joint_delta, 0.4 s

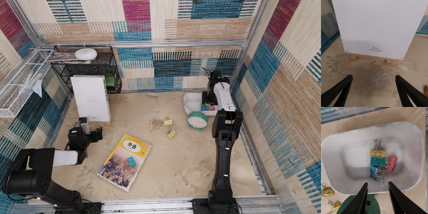R joints -7 141 138 -71 -3 2, 539 -368 98, 27 1 -96, -14 -99 -5, 43. L joints 1 90 24 39 -1 -4, 391 314 81, 88 3 -47, 6 -100 4, 89. Camera -120 -75 884, 63 0 -77, -3 -100 -2

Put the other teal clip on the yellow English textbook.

R498509446564499494501
